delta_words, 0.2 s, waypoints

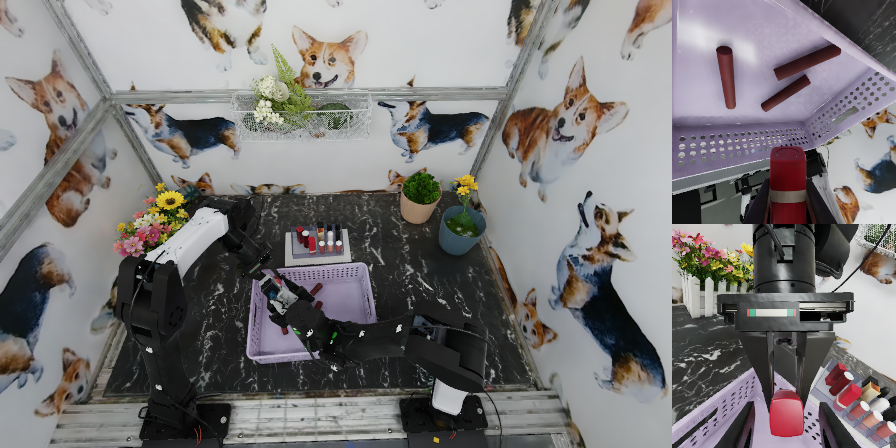R -146 711 390, -58 18 79, 72 -33 61, 45. L -162 737 423, 58 77 -27, 72 -34 60, 22. Camera 889, 0 77 64, 100 0 0

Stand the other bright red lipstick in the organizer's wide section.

R right 1 down 1 cw 1 close 32 L tipaway 0 close 11
